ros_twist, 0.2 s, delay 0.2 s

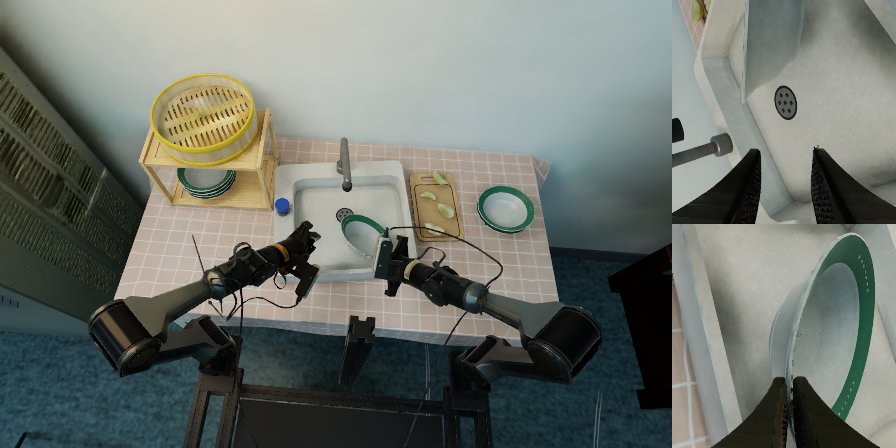R 233 -68 116, 52 52 -68, 83 -14 54, 3. L 248 97 157, 61 -48 -64, -51 38 -77, 26. Camera -150 25 1024, 46 2 -89, 7 -100 1

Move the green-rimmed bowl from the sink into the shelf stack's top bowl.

right_twist: {linear: {x: 0.000, y: -0.005, z: -0.003}, angular: {x: 0.57, y: 0.63, z: -0.64}}
right_gripper: {position: 0.000}
left_twist: {linear: {x: -0.003, y: -0.003, z: 0.001}, angular: {x: -0.03, y: -0.02, z: -0.01}}
left_gripper: {position: 0.026}
